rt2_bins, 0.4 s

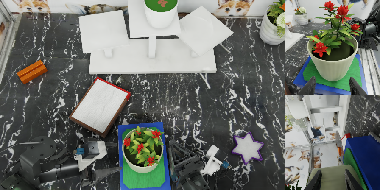R 169 -66 141, 89 44 -14, -16 1 -99, 40. L 138 86 161, 26 -92 -30, -96 -27 -1, 56. Camera -17 6 836, 44 1 -90, 2 -100 -1

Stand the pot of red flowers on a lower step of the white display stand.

0 128 128 129 128 129 127 142 128 128 128 128 128 128 99
